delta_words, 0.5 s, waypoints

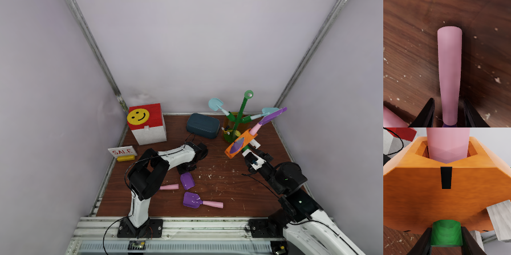R 247 540 317, -40 15 91, 66 -64 39, 32. L -61 780 326, -32 94 9, 88 26 40, 41. Camera 800, -1 77 64, 100 1 0

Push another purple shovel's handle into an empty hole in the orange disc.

R tipaway 0 close 32 L right 6 up 44 near 4 tipnear 2 cw 2 tipright 4 close 41
